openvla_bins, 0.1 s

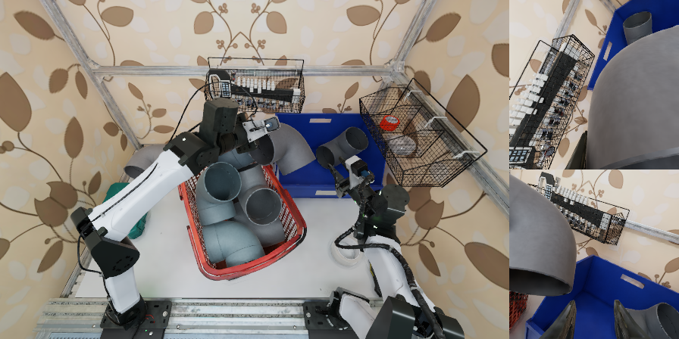R 250 -17 635, -44 -75 49, 87 -50 0, 37. L 9 -126 620, 55 -37 75, 33 92 21, 9. Camera 799, -1 -63 -78

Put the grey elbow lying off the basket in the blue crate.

128 128 128 129 128 128 96 128 125 124 130 130 126 0
